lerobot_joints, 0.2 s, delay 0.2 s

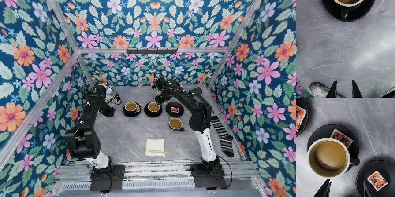R joints 30 130 129 -69 1 -5, 448 -41 141, 27 16 -95, 59 -81 3, 51. L joints 4 90 84 -73 9 41, 317 308 173, 16 -12 -98, -61 -79 0, 21. Camera -126 67 876, 64 -2 -77, -2 -100 0
{"right_j1.pos": 30.2, "right_j2.pos": 129.9, "right_j3.pos": 129.4, "right_j4.pos": -69.1, "right_j5.pos": 0.6, "right_j6.pos": -5.3, "right_grip.pos": 53, "left_j1.pos": 4.2, "left_j2.pos": 90.4, "left_j3.pos": 83.6, "left_j4.pos": -73.2, "left_j5.pos": 8.8, "left_j6.pos": 41.3, "left_grip.pos": 22}

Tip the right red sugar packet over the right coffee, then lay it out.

{"right_j1.pos": 22.5, "right_j2.pos": 134.5, "right_j3.pos": 136.3, "right_j4.pos": -83.1, "right_j5.pos": -4.6, "right_j6.pos": -31.5, "right_grip.pos": 65, "left_j1.pos": 4.2, "left_j2.pos": 90.4, "left_j3.pos": 83.6, "left_j4.pos": -73.2, "left_j5.pos": 8.8, "left_j6.pos": 41.3, "left_grip.pos": 23}
